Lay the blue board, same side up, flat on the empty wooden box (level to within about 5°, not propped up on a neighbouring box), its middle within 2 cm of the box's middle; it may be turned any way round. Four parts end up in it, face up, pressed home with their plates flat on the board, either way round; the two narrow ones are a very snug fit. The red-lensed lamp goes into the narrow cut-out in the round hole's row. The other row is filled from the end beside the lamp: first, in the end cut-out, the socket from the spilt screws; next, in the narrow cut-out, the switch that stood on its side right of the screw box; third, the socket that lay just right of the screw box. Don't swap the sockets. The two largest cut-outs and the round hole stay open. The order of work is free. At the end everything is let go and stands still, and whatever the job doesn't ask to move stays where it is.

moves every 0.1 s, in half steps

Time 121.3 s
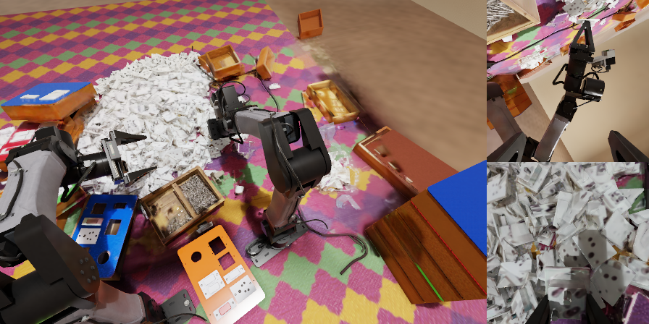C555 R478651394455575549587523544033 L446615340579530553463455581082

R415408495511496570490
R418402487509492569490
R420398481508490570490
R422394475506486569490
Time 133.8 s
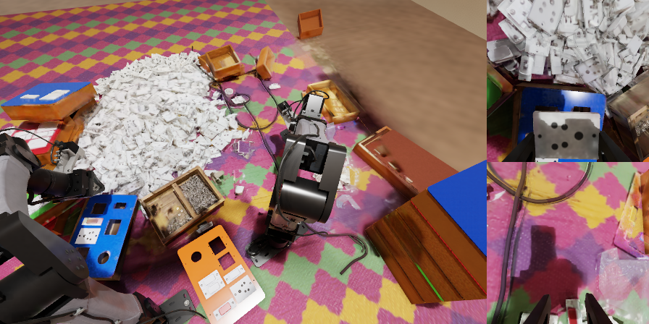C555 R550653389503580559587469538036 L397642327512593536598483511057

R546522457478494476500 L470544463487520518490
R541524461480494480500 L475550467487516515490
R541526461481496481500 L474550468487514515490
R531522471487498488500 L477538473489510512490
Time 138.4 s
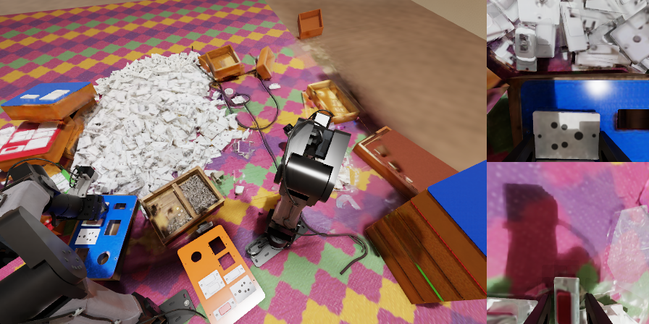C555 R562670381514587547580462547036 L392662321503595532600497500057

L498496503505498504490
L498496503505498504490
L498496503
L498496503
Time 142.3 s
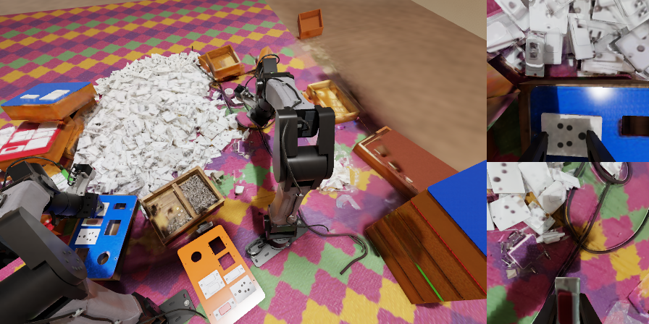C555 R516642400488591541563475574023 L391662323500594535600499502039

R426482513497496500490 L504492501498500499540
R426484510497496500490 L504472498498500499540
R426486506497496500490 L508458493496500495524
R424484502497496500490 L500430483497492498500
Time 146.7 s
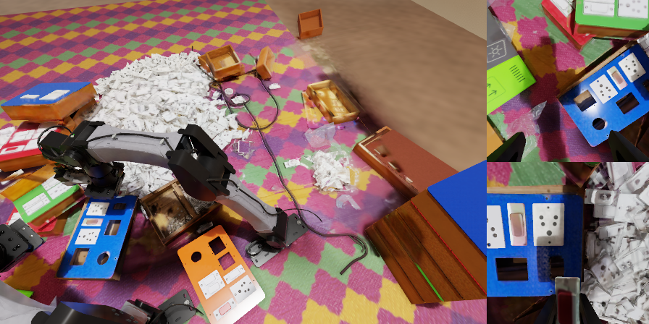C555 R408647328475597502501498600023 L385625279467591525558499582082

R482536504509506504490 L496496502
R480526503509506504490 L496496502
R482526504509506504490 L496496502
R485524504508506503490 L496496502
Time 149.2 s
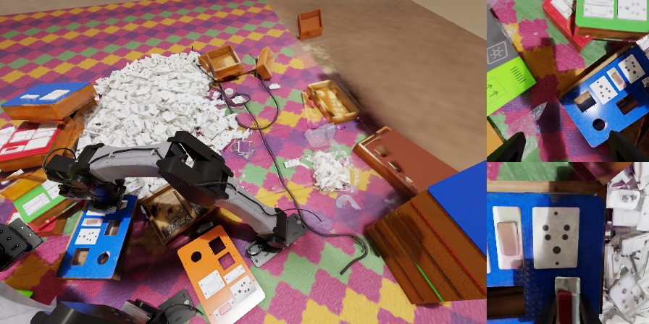C555 R405660324474596508501492600023 L384624279467591525558499582082

R508508503
R507502500
R506502499
R505502496
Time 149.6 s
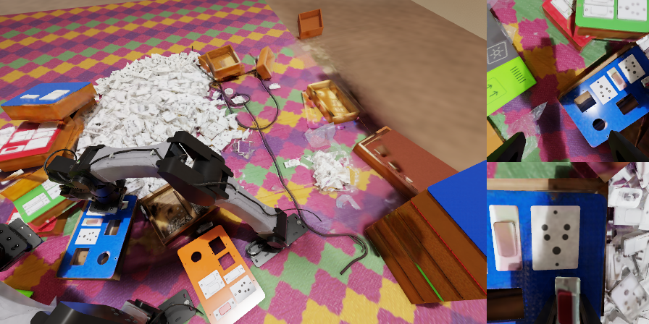C555 R405660324474596508502492600023 L384624279467591525558499582082

R504502498
R501502498
R503502500492496504490
R503504502486496509490
R504506501479496512490
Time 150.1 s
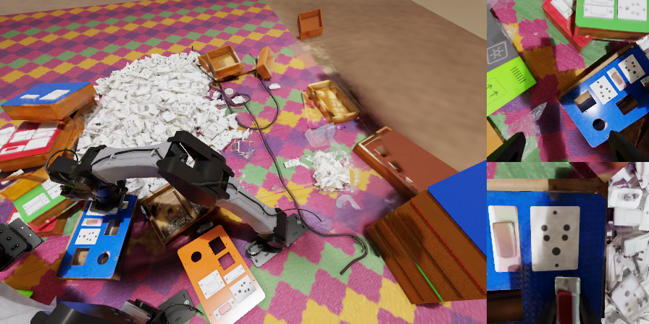C555 R405661324472596508502492600023 L384624279467591525558499582082

R504506498475496514490
R502500497477494511490
R504500495485494507490
R505498496490494503490
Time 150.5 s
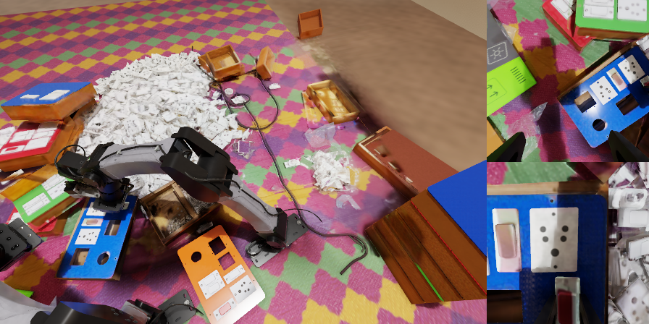C555 R405662324468595500503501600023 L384624279467591525558499582082

R505498496493494502490
R507498498493494502490
R507498498493494502490
R507498498494494501490
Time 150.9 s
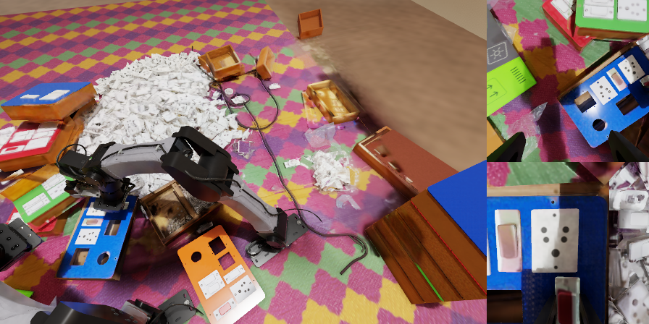C555 R405662324466594498502502600023 L384624279467591525558499582082

R507498498496496499490
R507498498
R507498498
R507500498
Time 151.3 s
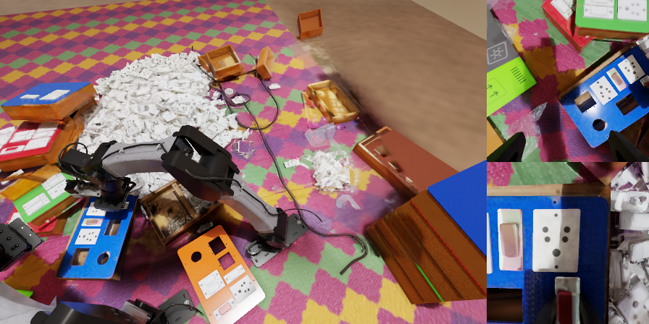C555 R405661324466594497500504600023 L384624279467591525558499582082

R507500498
R505500496
R507500498500500497514
R507500498500500497512
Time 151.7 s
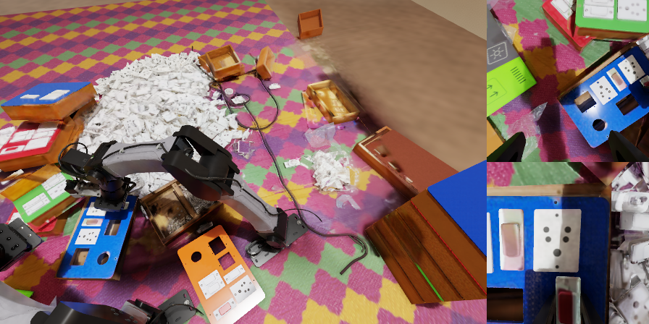C555 R405661324465594496500505600029 L384624279467591525558499582082

R504500498500500497509
R505500504
R502500504
R502500504
R502480504
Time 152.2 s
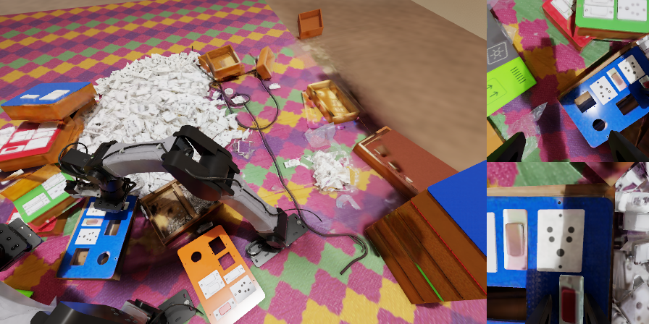C555 R405661323465594495500505600033 L384624279467591525558499582082

R503458502
R502460504
R493462510
R485468511504502508500
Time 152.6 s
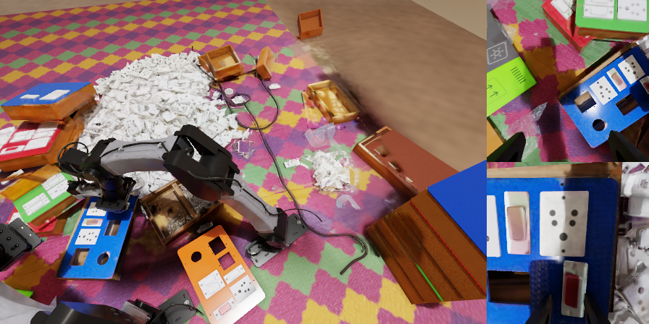C555 R409661323472596494500507600033 L384624279467591525558499582082

R479468512505502511500
R473476513505502514473
R473484513505502514473
R473496510502500514487
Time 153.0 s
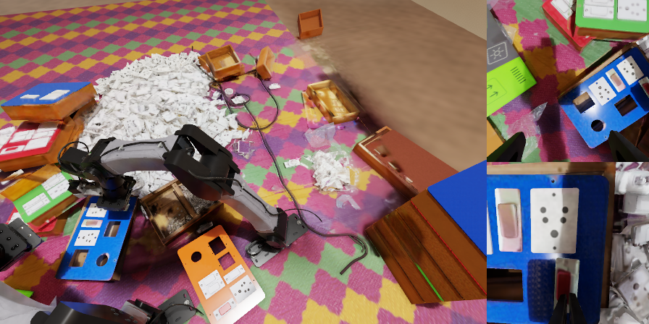C555 R409660324472596495501505600004 L384624279467591525558499582082

R474510506503500512500
R474508506503500512500
R474508506502500511500
R474508506502500511500
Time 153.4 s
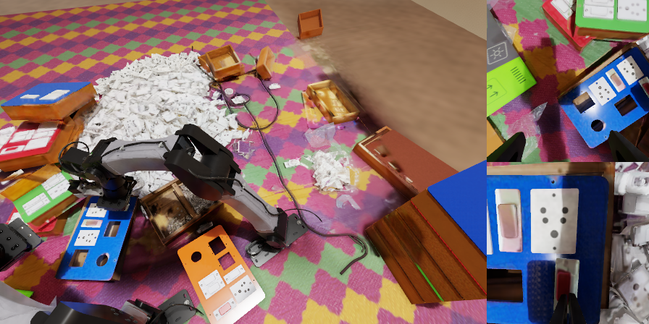C555 R409660324471596496501505600004 L384624279467591525558499582082

R474508506502500511500
R474508506502500511500
R474508506502500511500
R481486506502500511536
R487466508502500511536
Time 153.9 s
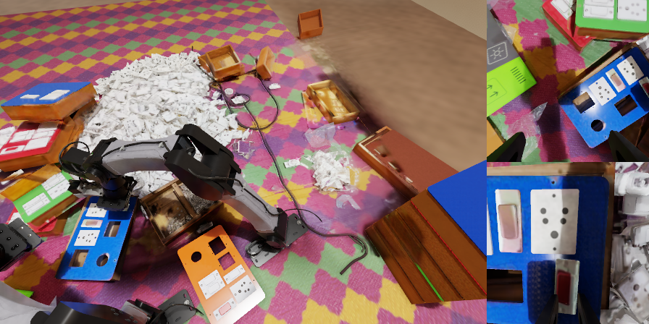C555 R409660324471596495500505600030 L384624279467591525558499582082

R497434510503500510518
R505400514502500511500
R508362516502500514500
R506334519504500518500
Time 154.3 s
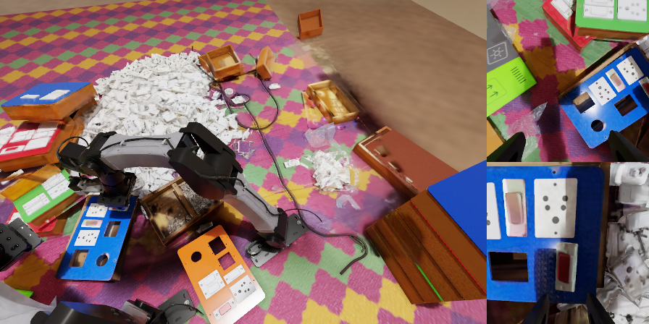C555 R412656324475597495501506600039 L384624279467591525558499582082

R501364516504500518500
R501412508502500514500
R502456504501500508500
R494474505501500508500
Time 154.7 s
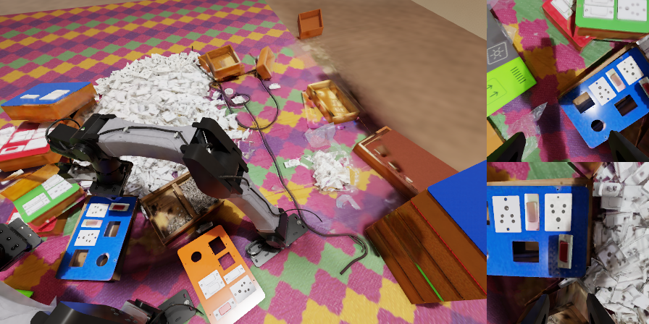C555 R414642325472596496501505600039 L384624279467591525558499582082

R485472507502500511500
R484470508501500513500
R484470508501500513500
R484472505501500513500
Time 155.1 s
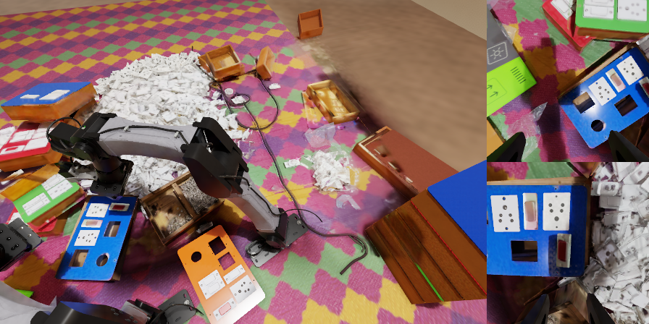C555 R414642326471596496501505600039 L384624279467591525558499582082

R484474501502498511500
R487480498500498510500
R487484498501498508500
R490492497
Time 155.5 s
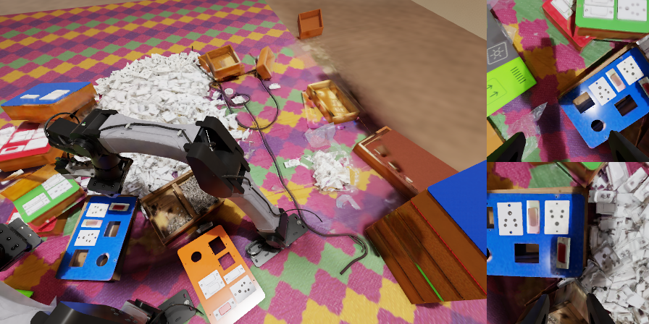C555 R413639326468595496500504600039 L384624279467591525558499582082

R493498500
R496500499
hold
hold
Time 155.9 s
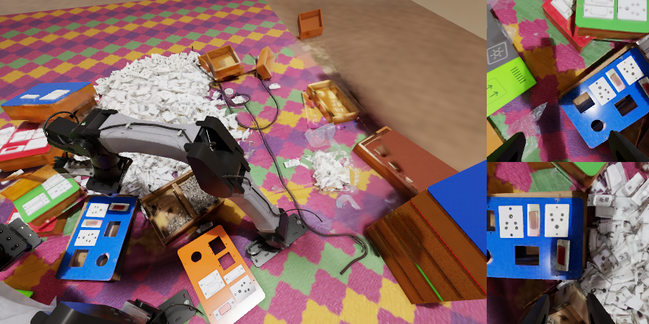C555 R412639326467594496500504600039 L384624279467591525558499582082

hold
hold
hold
hold
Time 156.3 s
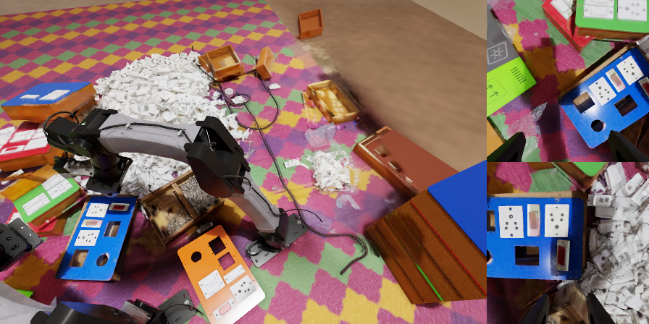C555 R412639326467594496500504600039 L384624279467591525558499582082

hold
hold
hold
hold
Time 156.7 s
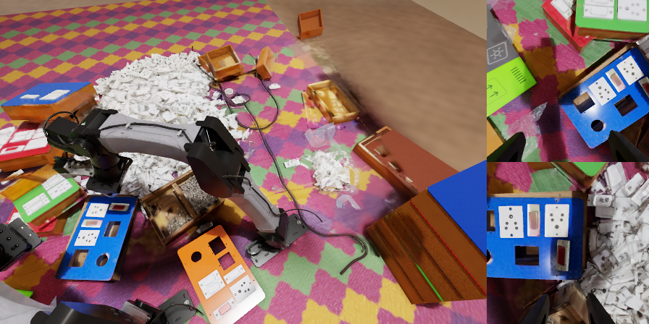C555 R412639326467594496500504600039 L384624279467591525558499582082

hold
hold
hold
hold
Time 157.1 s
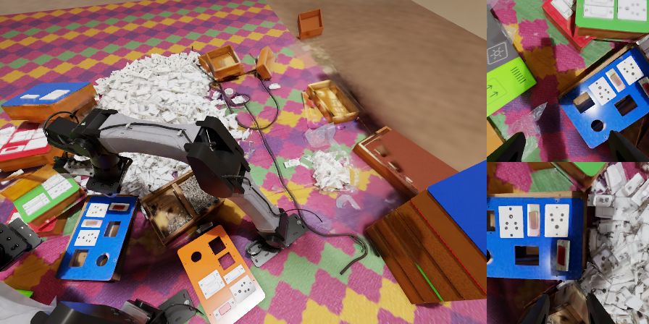C555 R412639326467594496500504600039 L384624279467591525558499582082

done
